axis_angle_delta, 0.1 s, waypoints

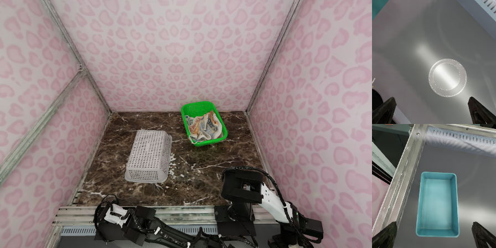R -171 -481 78, -67 -11 -73, -19 98 2, 96. L -209 -233 79, -31 -36 -88, -73 68 -2, 96. Camera -120 -61 904, 63 0 -78, -1 -100 0

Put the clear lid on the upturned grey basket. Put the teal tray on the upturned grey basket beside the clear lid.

right position: -0.8 0.0 0.6; rotation: -0.25 0.83 -0.50 3.4; gripper: 9.7
left position: -0.7 0.5 0.5; rotation: 0.40 0.62 -0.68 1.9; gripper: 9.6
